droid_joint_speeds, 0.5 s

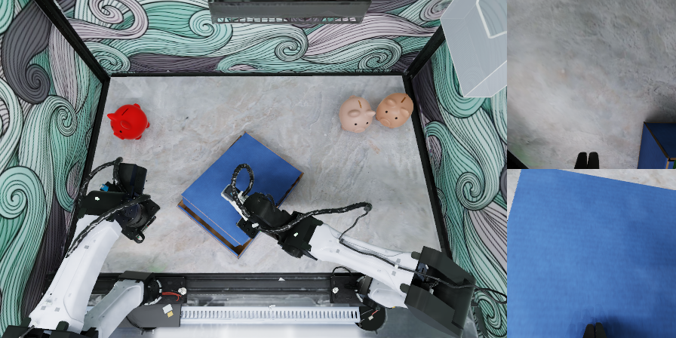R joints 61 89 51 -8 5 6, 215 52 121, 42 57 -70, 80 -60 -1, 0. L joints -5 67 49 -69 -7 -59, 189 307 111, 8 11 -99, 81 -59 0, 0. Camera 39 10 893, 35 0 -94, 0 -100 0

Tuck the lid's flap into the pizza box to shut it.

[0.00, 0.25, -0.08, 0.27, -0.01, 0.01, 1.00, 0.00, 0.00, 0.00, 0.00, 0.00, 0.00, 1.00]
